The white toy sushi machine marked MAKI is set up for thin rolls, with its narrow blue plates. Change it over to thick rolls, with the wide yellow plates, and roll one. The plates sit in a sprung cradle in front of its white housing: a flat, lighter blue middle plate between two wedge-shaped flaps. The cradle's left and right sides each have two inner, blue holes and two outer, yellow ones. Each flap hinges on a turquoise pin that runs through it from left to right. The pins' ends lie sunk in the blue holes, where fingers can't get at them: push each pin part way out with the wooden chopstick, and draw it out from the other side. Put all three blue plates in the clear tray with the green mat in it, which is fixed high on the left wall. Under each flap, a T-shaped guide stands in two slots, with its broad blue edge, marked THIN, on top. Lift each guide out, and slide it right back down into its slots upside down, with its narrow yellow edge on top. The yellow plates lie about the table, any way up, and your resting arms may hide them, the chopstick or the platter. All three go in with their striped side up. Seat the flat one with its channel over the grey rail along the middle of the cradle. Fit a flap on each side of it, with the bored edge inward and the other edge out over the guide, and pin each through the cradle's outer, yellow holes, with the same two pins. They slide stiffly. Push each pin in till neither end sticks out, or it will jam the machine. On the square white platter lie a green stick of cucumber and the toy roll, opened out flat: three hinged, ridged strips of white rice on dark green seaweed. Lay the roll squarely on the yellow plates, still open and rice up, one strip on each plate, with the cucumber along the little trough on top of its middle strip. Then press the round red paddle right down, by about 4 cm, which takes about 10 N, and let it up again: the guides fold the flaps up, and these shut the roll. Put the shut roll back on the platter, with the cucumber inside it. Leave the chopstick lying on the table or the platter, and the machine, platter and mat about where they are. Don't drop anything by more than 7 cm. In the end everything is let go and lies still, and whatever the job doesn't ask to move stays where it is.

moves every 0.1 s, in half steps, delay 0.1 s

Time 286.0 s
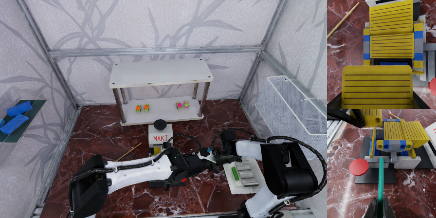C546 R535689340414551497496499600007 L496679328475587543597524507076

hold
R502504499
R502504499
R502504499
R502504499
R502504499
R500504498
R500504498
R500504500
R502504500
R502504500
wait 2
R492502500 L504512501500502498490
R482502499498500500494 L508524502
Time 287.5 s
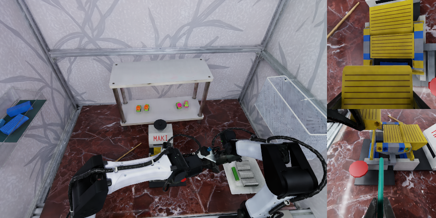C546 R534688340414550497496499600007 L496679328475587543597524507076

R474502497498498501494 L506532501
R473502493 L506534501
R483502494 L510532502
R491504496 L514528502498500500490
